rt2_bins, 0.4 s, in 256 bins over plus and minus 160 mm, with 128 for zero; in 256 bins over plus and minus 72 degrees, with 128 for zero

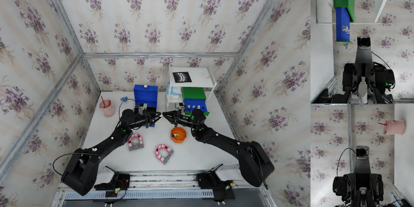R 300 -4 271, 37 93 -1, -3 0 -100, 7. L 292 30 270, 35 -94 -2, 1 -2 100, 28. Camera -119 65 882, 63 -2 -77, -1 -100 1

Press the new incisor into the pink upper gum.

0 128 128 128 128 128 128 252 128 128 128 128 128 128 208
